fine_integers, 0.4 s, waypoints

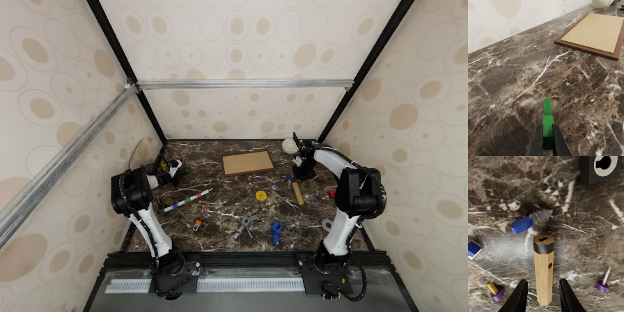R 370 -293 75, 0 0 -100, 1 -100 0, 31. L 445 351 41, 63 -68 -38, -74 -67 -3, 10. Camera -55 64 799, 63 -1 -77, -1 -100 0
37023,-29274,7456,-31376,-224,32,3077,44496,35061,4126,20951,-9606,14233,1022

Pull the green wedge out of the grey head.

37041,-29273,7448,-31371,-229,17,3061,44541,35079,3789,20942,-9644,14281,0
